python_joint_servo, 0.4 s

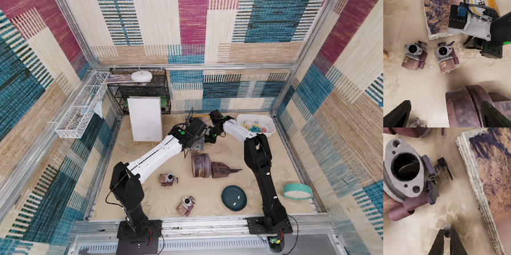R joints 23 138 118 -51 -23 -47, 472 -35 35, 10 47 -88, 96 -27 -3, 6. L joints -43 99 93 -55 -17 -30, 352 51 196, 52 -8 -85, -15 -99 1, 84. Camera -111 54 895, 63 -1 -78, -3 -100 -1
right.servo_j([0.394, 2.415, 2.052, -0.883, -0.393, -0.828])
right.gripper.move(0.006)
left.servo_j([-0.745, 1.736, 1.624, -0.955, -0.300, -0.525])
left.gripper.move(0.084)

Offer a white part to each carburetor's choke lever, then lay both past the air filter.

right.servo_j([0.416, 2.473, 2.065, -0.831, -0.384, -0.830])
right.gripper.move(0.000)
left.servo_j([-0.843, 1.423, 1.285, -0.922, -0.102, -0.201])
left.gripper.move(0.086)
